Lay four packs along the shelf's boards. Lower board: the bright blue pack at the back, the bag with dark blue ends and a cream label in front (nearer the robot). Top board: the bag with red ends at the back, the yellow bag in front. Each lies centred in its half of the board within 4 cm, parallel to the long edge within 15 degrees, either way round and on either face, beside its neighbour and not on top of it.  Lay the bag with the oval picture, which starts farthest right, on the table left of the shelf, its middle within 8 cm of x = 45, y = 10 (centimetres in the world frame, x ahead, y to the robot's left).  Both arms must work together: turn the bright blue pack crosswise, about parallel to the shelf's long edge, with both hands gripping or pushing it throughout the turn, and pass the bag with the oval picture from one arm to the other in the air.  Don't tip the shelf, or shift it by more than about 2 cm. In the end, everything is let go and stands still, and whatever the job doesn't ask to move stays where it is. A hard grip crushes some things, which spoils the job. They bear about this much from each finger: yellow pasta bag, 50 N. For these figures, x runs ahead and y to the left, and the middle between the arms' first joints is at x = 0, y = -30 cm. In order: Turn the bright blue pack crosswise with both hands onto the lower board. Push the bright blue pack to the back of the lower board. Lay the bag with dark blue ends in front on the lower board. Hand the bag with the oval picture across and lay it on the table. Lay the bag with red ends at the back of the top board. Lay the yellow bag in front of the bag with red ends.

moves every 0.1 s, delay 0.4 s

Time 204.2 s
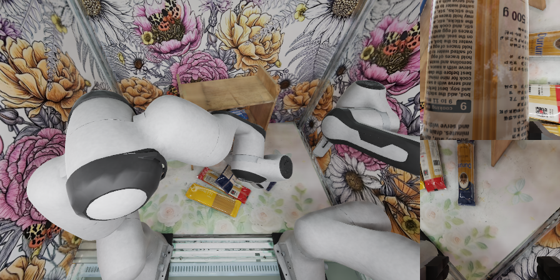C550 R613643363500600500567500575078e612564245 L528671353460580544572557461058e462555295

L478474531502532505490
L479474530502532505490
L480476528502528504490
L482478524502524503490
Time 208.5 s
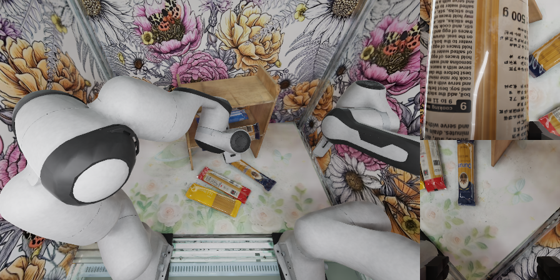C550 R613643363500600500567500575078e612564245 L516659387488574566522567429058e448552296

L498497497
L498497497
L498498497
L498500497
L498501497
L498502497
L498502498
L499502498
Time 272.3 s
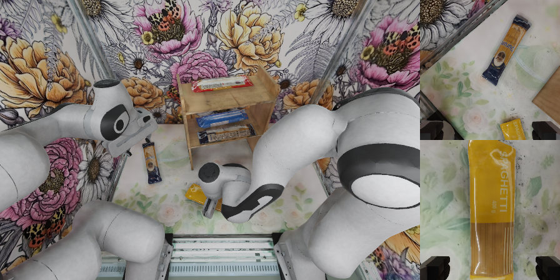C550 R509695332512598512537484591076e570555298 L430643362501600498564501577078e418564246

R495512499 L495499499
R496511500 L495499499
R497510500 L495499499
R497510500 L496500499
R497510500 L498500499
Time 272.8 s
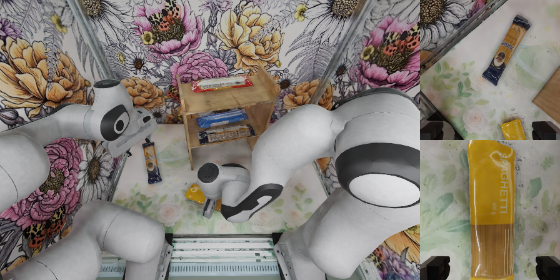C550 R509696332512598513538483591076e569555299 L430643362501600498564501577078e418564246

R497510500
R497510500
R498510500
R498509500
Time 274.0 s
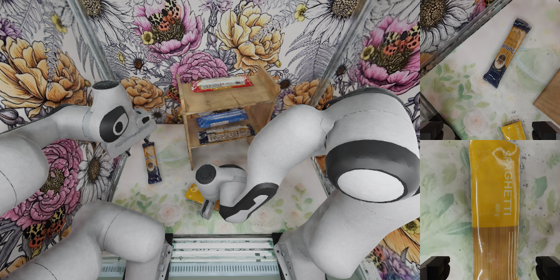C550 R508698331514598512538484591076e567556301 L429643362500600500564500577078e418564245

R501501501
R501501501
R501501501
R501501501
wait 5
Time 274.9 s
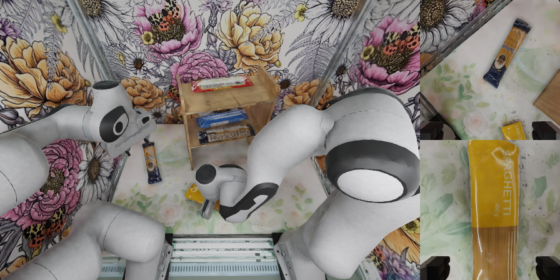C550 R508698331514598512538484591076e567556301 L429643362500600500564500577078e418564245

hold
hold
R500500500500500500479
R500500500500500500479
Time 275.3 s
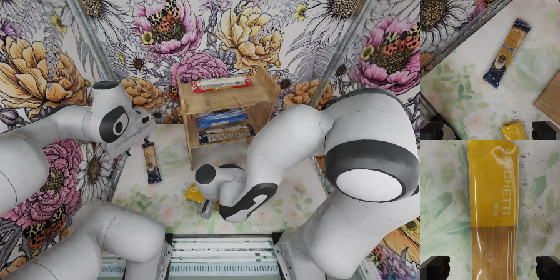C550 R508698331514598512538483591076e567557301 L429643362500600500564500577078e418564245

R500500500500500500491
R500500500500500500511
hold
hold
hold
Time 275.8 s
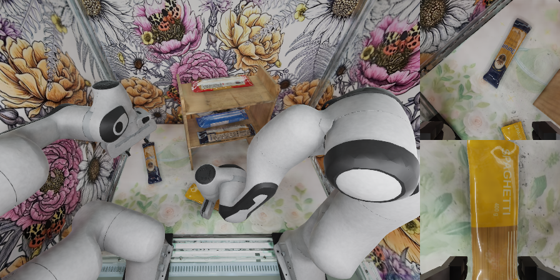C550 R508698331514598512538483591044e566557301 L429643362500600500564500577078e418564245

hold
hold
R500500500500500500524
R500500500500500500524
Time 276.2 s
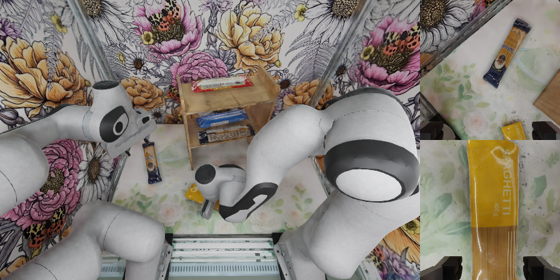C550 R508698331514598512538483591054e566557301 L429643362500600500564500577078e418564245

R500500500500500500512
hold
hold
hold
hold
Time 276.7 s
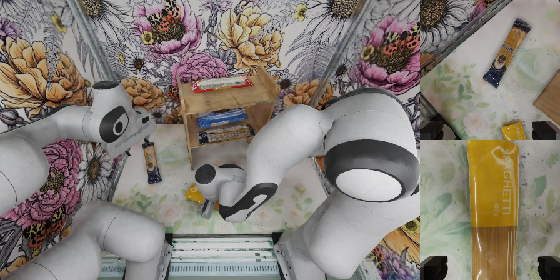C550 R508698331514598512538483591079e566557301 L429643362500600500564500577078e418564245

hold
R500505501501500500500
R499510502502500500500
R499522505505500499500
R497530506506500498500
R496528505504500499500
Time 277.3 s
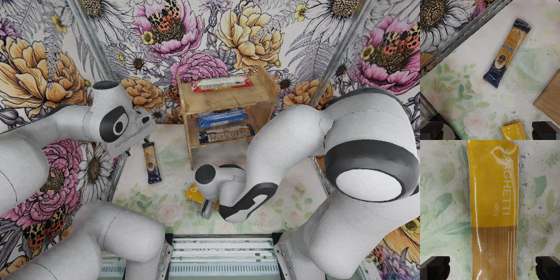C550 R508698331514598512538483591076e566557301 L429643362500600500564500577078e418564245

R494529503
R494526503501500500500
R495522503
R495519501
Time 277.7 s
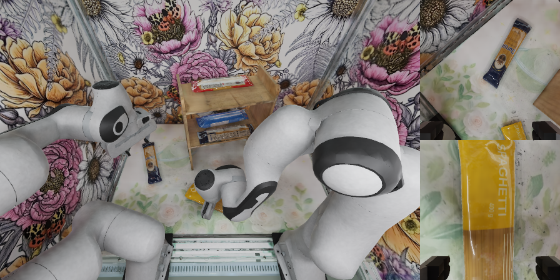C550 R509703333517597519537476590076e563559304 L429643362500600500564500577078e418564245

R495515499
R496512499
R496509499
R496508499
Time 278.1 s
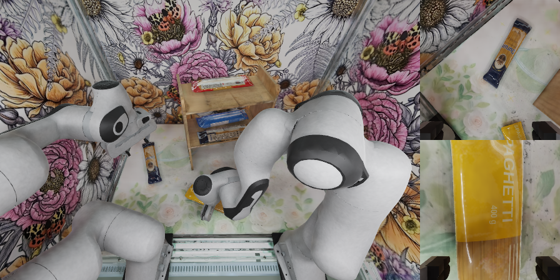C550 R509710334519596521537473589076e556563309 L429643362500600500564500577078e418564245

R496508498
R496506498
R497506498
R497505498
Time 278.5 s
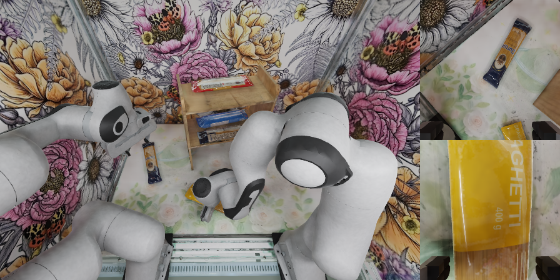C550 R508714335519596521537473589076e552566310 L429643362500600500564500577078e418564245

R497504498
R496502498
R496501498
R496500498
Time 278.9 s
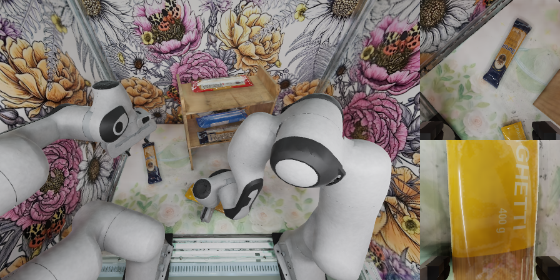C550 R508716335519596521537473589076e550567311 L429643362500600500564500577078e418564245

R496500498
R496500498
R496500498
R496500498
R497500499
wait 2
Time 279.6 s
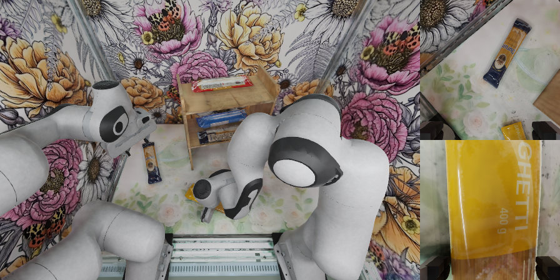C550 R508717335519596521537473589076e550568311 L429643362500600500564500577078e418564245

hold
R501500502
R502499505
R503499508
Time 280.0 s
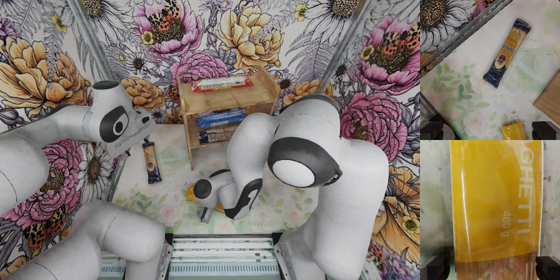C550 R508717334518596520537474589076e550568312 L429643362500600500564500577078e418564245

R504499510
R505500510499499501500
R505501511498499501500
R506501512496499501500
R507502512495498501500
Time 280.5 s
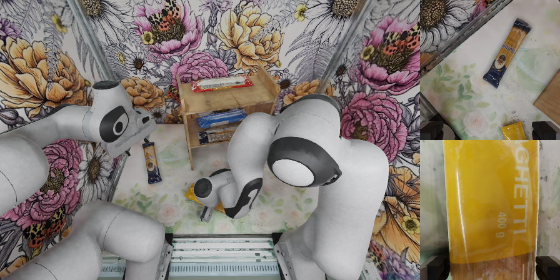C550 R508717335517596520538474589076e550568312 L429643362500600500564500577078e418564245

R507502513494498502500
R507502513493499502500
R507503512493499502500
R506503510493499501500
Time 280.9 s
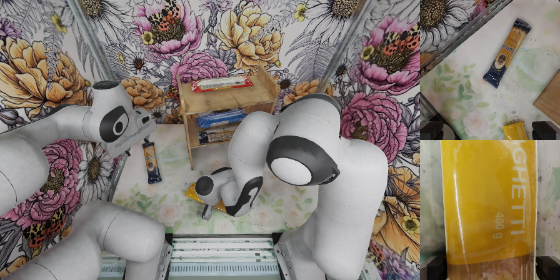C550 R508717337516597520539475589076e550568313 L429643362500600500564500577078e418564245

R506503509492499501500
R505504507492499501500
R505505507492499502500
R505506506492499502500
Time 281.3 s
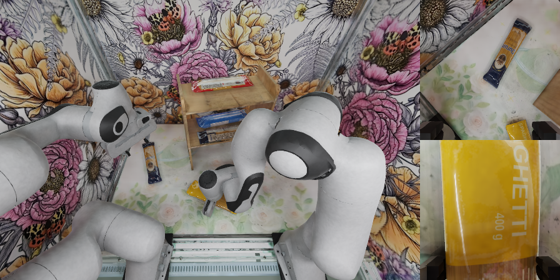C550 R509718340514598516539479590076e551569315 L429643362500600500564500577078e418564245

R505507505491499503500
R505509504491499502500
R505510503491499502500
R505511502491500502500
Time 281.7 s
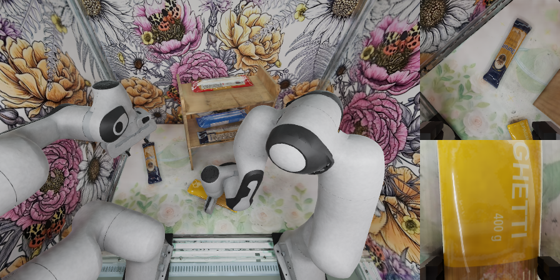C550 R510718343512599511539485591078e553569319 L429643362500600500564500577078e418564245

R505511501492500501500
R505510501493499501500
R505510501495499500500
R505509501495499500500
